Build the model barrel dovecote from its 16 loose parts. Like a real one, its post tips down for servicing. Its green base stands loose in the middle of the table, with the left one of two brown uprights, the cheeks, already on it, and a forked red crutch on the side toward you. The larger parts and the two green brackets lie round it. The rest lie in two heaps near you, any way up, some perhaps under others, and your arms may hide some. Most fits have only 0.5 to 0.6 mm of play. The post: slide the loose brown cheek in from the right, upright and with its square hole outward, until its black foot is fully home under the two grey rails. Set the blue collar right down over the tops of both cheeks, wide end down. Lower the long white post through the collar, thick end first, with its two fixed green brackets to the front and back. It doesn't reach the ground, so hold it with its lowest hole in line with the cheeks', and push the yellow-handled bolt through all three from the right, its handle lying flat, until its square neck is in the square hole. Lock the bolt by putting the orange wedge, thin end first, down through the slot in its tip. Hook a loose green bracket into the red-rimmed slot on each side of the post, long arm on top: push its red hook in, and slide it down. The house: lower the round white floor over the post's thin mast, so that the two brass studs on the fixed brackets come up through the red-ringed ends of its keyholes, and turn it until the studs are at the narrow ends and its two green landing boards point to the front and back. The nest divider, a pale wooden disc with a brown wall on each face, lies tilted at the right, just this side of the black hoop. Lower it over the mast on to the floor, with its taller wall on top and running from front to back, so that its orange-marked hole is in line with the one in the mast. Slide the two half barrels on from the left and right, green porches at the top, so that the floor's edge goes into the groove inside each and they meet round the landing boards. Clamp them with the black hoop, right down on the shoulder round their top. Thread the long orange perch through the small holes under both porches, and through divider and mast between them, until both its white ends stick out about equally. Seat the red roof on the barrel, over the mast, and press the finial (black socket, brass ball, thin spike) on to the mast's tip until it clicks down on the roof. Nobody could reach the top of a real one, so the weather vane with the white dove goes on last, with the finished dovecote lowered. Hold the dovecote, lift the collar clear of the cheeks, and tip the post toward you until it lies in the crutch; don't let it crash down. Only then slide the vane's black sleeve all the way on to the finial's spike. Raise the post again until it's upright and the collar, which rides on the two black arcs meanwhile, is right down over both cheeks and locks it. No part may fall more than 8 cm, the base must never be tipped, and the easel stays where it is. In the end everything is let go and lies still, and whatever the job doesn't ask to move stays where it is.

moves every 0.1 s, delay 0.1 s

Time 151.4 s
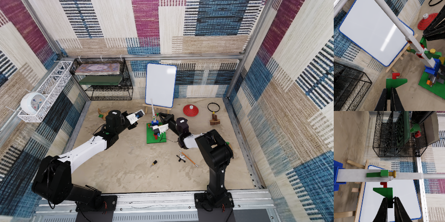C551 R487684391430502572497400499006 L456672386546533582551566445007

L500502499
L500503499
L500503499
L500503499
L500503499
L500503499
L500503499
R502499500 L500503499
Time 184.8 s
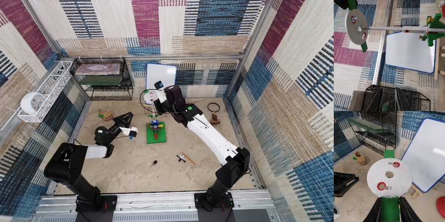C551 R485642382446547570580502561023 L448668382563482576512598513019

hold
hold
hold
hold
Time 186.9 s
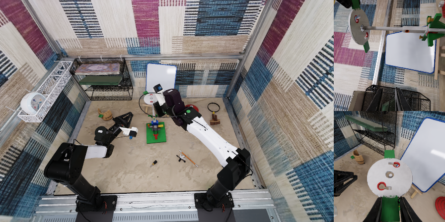C551 R485645381447546571580498560023 L448668382563482576512598513019

R502515501
R502518501
R502517502
R502516503
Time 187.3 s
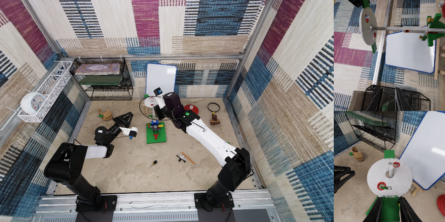C551 R485652381448547571580498560023 L448668382563482576512598513019

R502514503
R502514503
R501514503
R501514503
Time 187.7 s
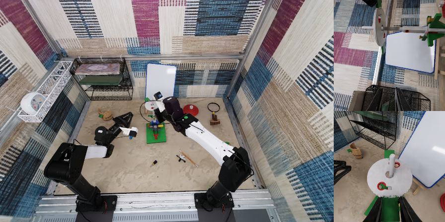C551 R485658381448548571580498560023 L448668382563482576512598513019

R501514502
R501509502
R502507502
R502505503
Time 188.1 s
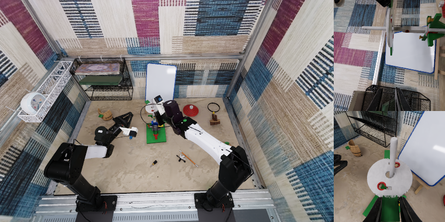C551 R484663381447547571580498560023 L448668382563482576512598513019

R502507502
R502508501
R502507501
R502507502
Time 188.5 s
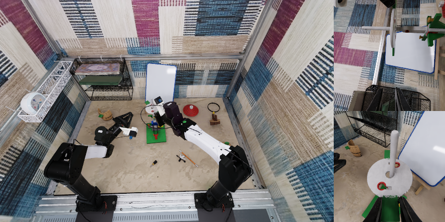C551 R484665381447546571580498560023 L448668382563482576512598513019

R502507502
R502508501499501501490
R502507501
R502505501
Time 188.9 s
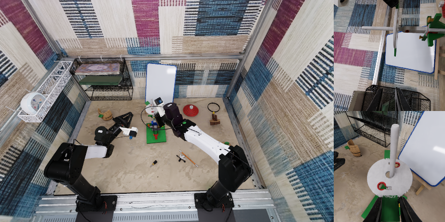C551 R484667381447546571580498560023 L448668382563482576512598513019

R503504502
R503504502
R503505502
R503505502
R502504501
R501504500
R501503501
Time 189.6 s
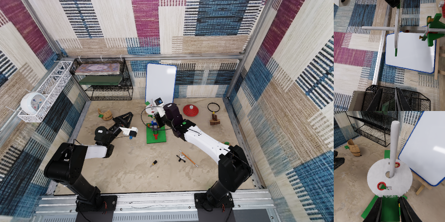C551 R484667381447546571580498560023 L448668382563482576512598513019

R501503501
hold
hold
hold
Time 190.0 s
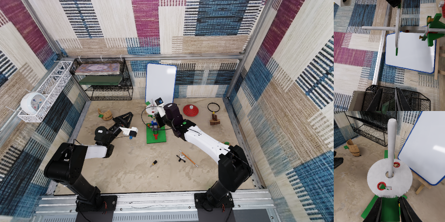C551 R485667381447546572580499560023 L448668382563482576512598513019

hold
R500503500
R500505500500498500490
R500510501
R500514501
R498516500
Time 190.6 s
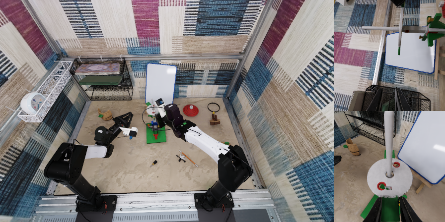C551 R486669381447546571580499560023 L448668382563482576512598513019

R497516500
R497512501
R497511502
R497510502
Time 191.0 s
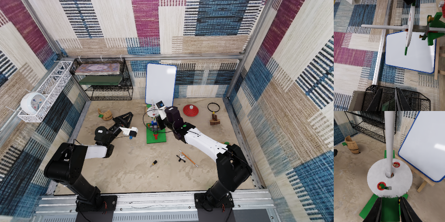C551 R486673381447546571580500560023 L448668382563482576512598513019

R498511501
R498510501
R498510501
R498509501
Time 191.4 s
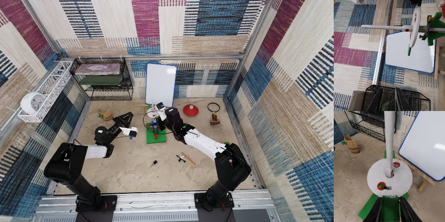C551 R486676381447546571580500560023 L448668382563482576512598513019

R498510501
R498510501
R498508501
R498506501
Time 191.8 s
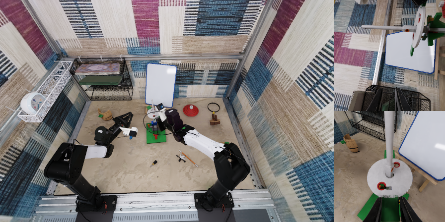C551 R485678381447545571580500560023 L448668382563482576512598513019

R498504501
R498504501
R499504500
R499502500
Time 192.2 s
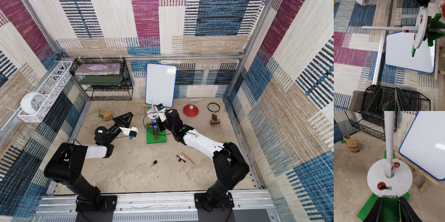C551 R485679381446546571580500560023 L448668382563482576512598513019

hold
hold
R500503500
R500506500
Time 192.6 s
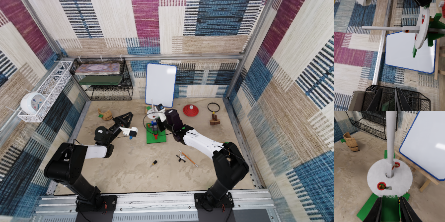C551 R485679381446546571579499561023 L448668382563482576512598513019

R500507500
R500508501
R500508501
R500506501
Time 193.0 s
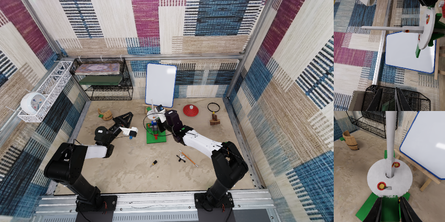C551 R485681381446546571579499561023 L448668382563482576512598513019

R500504500
hold
R500502500
R500502500
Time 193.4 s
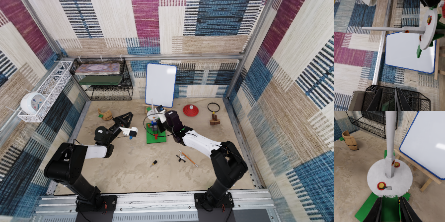C551 R485682382446545571579499561023 L448668382563482576512598513019

R500502500
R500502499
R500502499
R500502499
R500502499
R500502499
R500502499
R500502499
R501502499
R499501499499505500490
R497501498499509500490
R497501498498513500490
R496500498498515500490
R496500499498516500490
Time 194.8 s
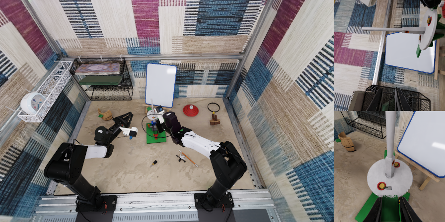C551 R484682381451545575583499555023 L448668382563482576512598513019

R496500499498516500490
R496500499498516501490
R495500499499517501490
R495500500499516501490
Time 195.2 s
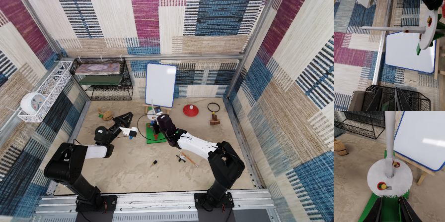C551 R483682380462545581590499543023 L448668382563482576512598513019

R495500500499516500490
R495500500499516500490
R495500500499516501490
R495500500499516501490
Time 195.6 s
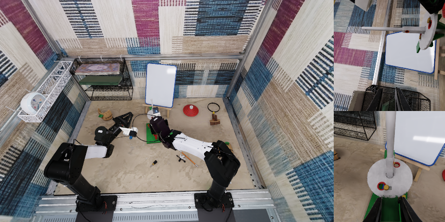C551 R482682380474546585596499530023 L448668382563482576512598513019

R495500500499516501490
R495500500499516501490
R495500500499516501490
R497500500500511502490
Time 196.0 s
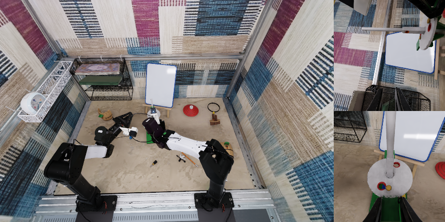C551 R480682380487546588599498515023 L448668382563482576512598513019

R499500500500507502490
R500500501500504502490
R499500501500503501490
hold
